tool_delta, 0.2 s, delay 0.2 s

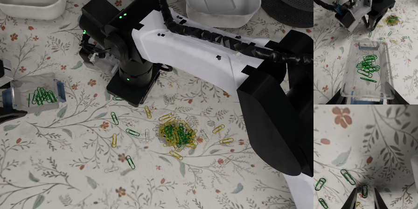R -10 691 287, -1 100 0, 48 0 88, 25. L -219 628 246, 78 58 21, 27 -1 -96, 56. Camera 704, 4 93 36, 100 -5 0

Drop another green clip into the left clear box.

R498500497501499501475 L500500500500500500459
